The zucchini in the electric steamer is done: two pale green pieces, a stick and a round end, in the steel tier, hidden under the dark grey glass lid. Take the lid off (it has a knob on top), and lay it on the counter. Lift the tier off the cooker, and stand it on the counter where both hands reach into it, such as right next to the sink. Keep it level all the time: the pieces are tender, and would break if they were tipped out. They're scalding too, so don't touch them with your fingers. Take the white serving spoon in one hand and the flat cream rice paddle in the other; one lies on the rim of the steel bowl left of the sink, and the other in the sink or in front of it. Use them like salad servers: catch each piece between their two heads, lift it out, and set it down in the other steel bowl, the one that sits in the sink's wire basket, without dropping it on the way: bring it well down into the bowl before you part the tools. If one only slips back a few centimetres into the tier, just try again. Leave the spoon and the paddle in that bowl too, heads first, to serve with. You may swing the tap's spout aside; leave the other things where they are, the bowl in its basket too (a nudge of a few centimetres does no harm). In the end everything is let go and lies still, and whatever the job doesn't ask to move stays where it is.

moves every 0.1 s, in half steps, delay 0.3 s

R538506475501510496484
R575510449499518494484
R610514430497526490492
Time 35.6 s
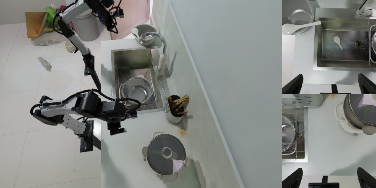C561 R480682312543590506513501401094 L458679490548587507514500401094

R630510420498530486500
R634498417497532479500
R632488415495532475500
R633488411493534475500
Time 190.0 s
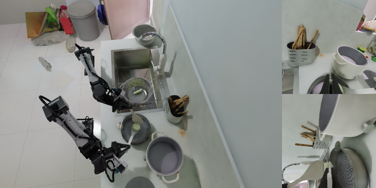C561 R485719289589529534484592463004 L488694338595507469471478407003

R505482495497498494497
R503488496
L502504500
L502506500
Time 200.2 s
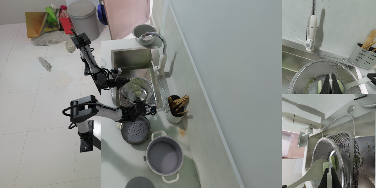C561 R508732368543543579517582446004 L481715401596506526527477406003

R526482505495504489497 L499516522506494503498
R525480507497504490497 L499514520504494503498
R523480507497502492497 L500510516504494501498
R521482507499502492497 L499504510
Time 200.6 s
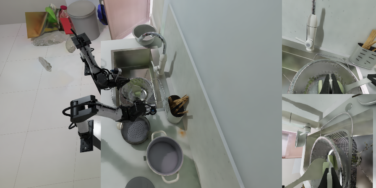C561 R508733368543545578516581444004 L481715401596507527527478406003

R514490502499502494497 L497502506
R506500501
hold
hold
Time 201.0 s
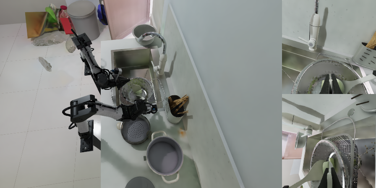C561 R511730368545544577519580443004 L481717403595507529530479407003

hold
hold
hold
hold
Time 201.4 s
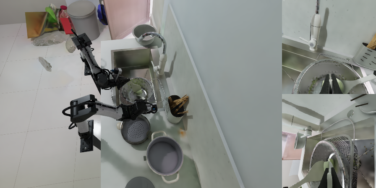C561 R511730368546545577519580442004 L481717404595507530530479407003

hold
R502498498 L501500496
R500498498498500500497 L501498494
R501496496494500499497 L502500488
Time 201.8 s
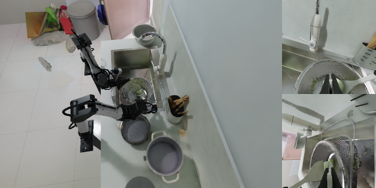C561 R511730368546545577519580442004 L481717404595507530530480407003

R501492492492500497497 L504502484
R499494494488500496497 L505508480
R495496493486500498497 L505510476
R490500497486500498497 L505510476
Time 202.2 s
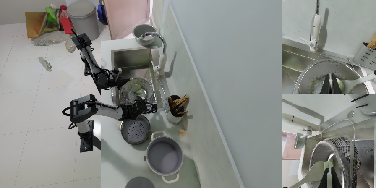C561 R511730368546545577520579442004 L481717404595507530531480407003

R490498501486500498497 L503508478494502497498
R492498501488500498497 L503508480492502497498
R494498501490502499497 L503506480492502497498
R496496497494502499497 L502504482491502495498
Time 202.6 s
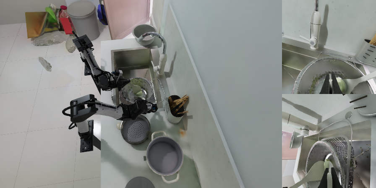C561 R511731368546548574521575438004 L481721403595507531531483407003

R497494496 L502500482491502495498
R497492496 L500496484491502495498
R495492495 L500492488492502497498
R492486499494502497497 L497492494494502497498
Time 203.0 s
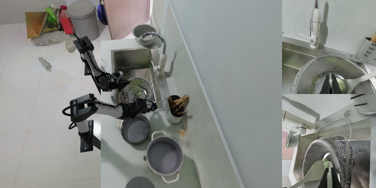C561 R511733369547551572522573435004 L482723403595507531531483407003

R487480504491504495497 L494494501
R481472506483506490497 L493494505
R477466505480506485497 L493492507
R476468497476508485497 L496480503494502497498
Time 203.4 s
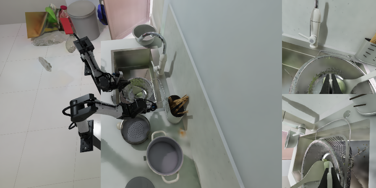C561 R511733369548551571522572434004 L482723403595507530531482407003

R478476487474510486497 L498468500494502497498
R479490479473512488497 L502454502490502501498
R479498473473512490497 L505442507486504502498
R484506466478510495497 L510438519479506507498
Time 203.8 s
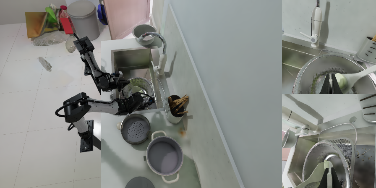C561 R509725373553551567529564429004 L481725404595507531531483407003

R487514464482508500497 L512444528474508513498
R489518464488506502497 L515466540471512518498
R489520464491504505497 L514484546471514522498
R488516466493504505497 L509500552471518524498
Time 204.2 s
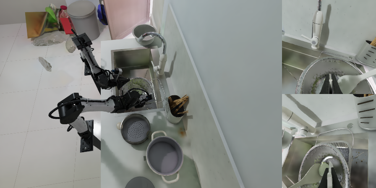C561 R508721372559553561531555422004 L481719406595509530532479408003

R488514470495504505497 L507510553470518526498
R488514472495504505497 L506512549470520526498
R487516476497504506497 L504510543468522526498
R487516476497504506497 L503512537469522524498
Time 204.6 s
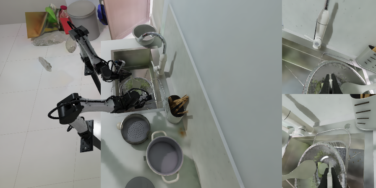C561 R508722370560554559532552421004 L484715415594518527532470410003

R487516476497504506497 L504512531469522522498
R487516476497504506497 L504520515471520518498
R490512483497504506497 L502522502474518517498
R493508491 L499518492478516513498
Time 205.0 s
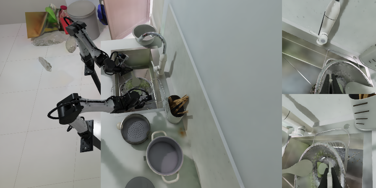C561 R508722369560554559531551420004 L486717427592533519531463413003

R497506496 L497512490481514508498
R498504498 L495508489485510504498
L497508490486508502498
L502500488486506498498
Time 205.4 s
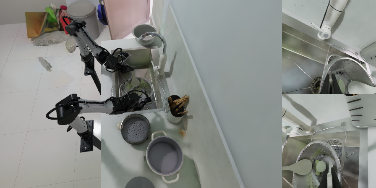C561 R507723367560556557529551419004 L487722430590542511530459414003

L504500488486504496498
L503502490486502496498
L506502489488502496498
L506498489488502496498
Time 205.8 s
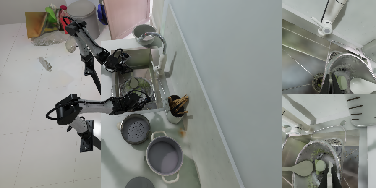C561 R507724367560557557529551419004 L486725430589544508529459414003

L506496489488502496498
L503494490488502498498
L503494490488502498498
L503494490490504499498
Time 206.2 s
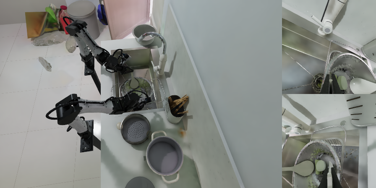C561 R507724367560557557529551419004 L486726430590544508529458414003

L503494492492502499498
L503494494494502499498
L503494496
L503494496
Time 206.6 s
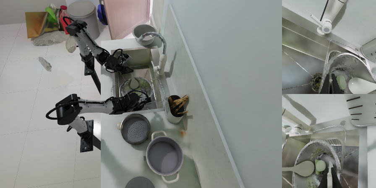C561 R507724367560557557529551419004 L486726429590544507528456415003

L502494498
L502494498
L502494498
L502494500
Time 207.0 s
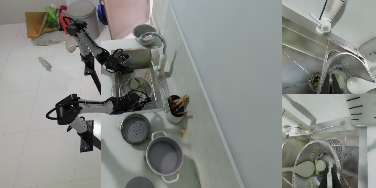C561 R507724367560557557529551419004 L486726429590544505528454416003

L502494500
L502494498
L502494498
L502494498
L502494500
L502494500
L502494498
L502494498
L502494500
L502494500
L502494500
R500502500 L502496500
R500506500
R500504500500500500527 L500500500500500498528
R500504500500500500527 L500500500500500498528
R500504500500500500519 L500500500500500498519
R500504500
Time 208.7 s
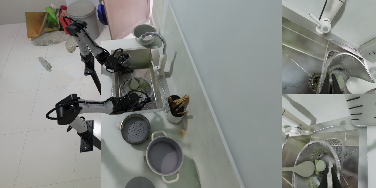C561 R507724367560557557529551419008 L487726429590544505528454416007

R500504500 L498504502
R500506500 L498506502
R487490488 L474492501
R475476477 L450478499
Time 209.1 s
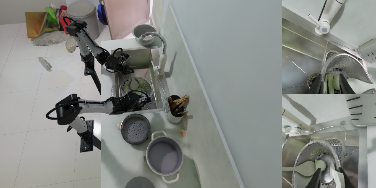C561 R507724367560557557529551419030 L487725428590543505527453416030

R464460467 L429464503
R456452464 L414468507503498504500
R452458467497494504500 L413476515509494511500
R447470471497492508500 L415486521512492516500
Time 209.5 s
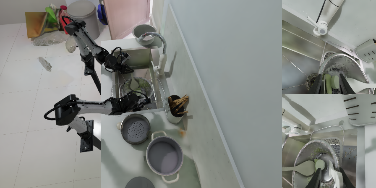C561 R505722364561556556528551419030 L485721427591540503524450417030

R445468473496492512500 L420468522514492516500
R445456475496492512500 L431440521512492514500
R456454484497492510500 L455450520511492510500
R469454494499490506500 L471482522511492510500
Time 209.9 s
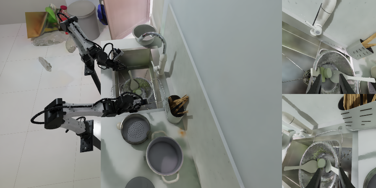C561 R501712358564553555528551419030 L474711425592539500522448418030

R480460501499490504500 L480522526517492512500
R484468502499492504500 L483532520517494512500
R486468502499492504500 L486524514513496510500
R488462502500492500500 L488520513509496507500
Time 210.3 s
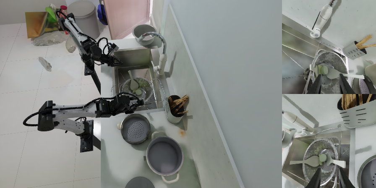C561 R496706354563555555527551418030 L469700426592539501523447418030

R488460502500492500500 L491516509507498505500
R487460504500492498500 L493510505506498503500
R489464505500492498500 L496508503
R491470505500494498500 L498506502
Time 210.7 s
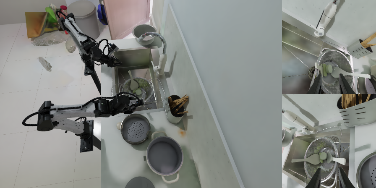C561 R495704353561557555526551418030 L467702427591542504526451417030

R493474505500494498500 L500504502
R493476507500494498500
R495474507500494498500 L500504500
R495474507500494498500
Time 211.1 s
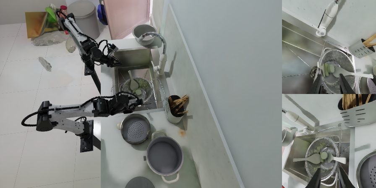C561 R494702353561557555526551418030 L467703428590542505527453416030

R495474507500494498500 L500504500
R495480507500494498500
R495490505
R496498503
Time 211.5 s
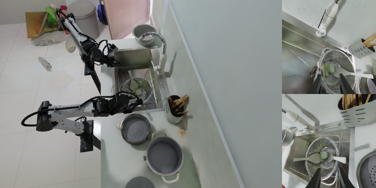C561 R494701353561557555526551418030 L467703428590542505527453416030

R497500504
hold
hold
hold
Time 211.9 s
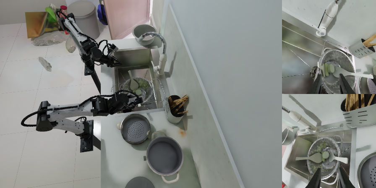C561 R493699354560557556528551419030 L467703428590543505527453416030

hold
hold
hold
hold
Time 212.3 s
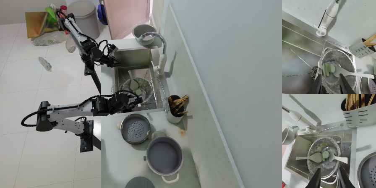C561 R493699354560557557528551419030 L467703428590543506527453416030

hold
hold
hold
hold
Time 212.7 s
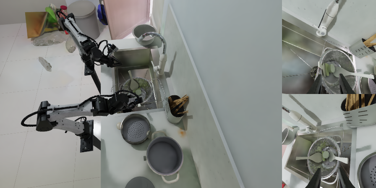C561 R493699354560557557528551419030 L467704428590543506527453416030

hold
hold
hold
hold
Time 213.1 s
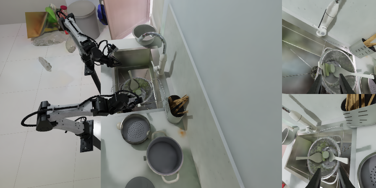C561 R493699354560557557528551419030 L467704428590543506527453416030

hold
hold
hold
hold
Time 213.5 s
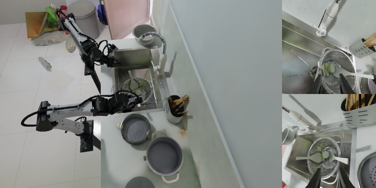C561 R493699354560557557528551419030 L467703428590543506527453416030

done
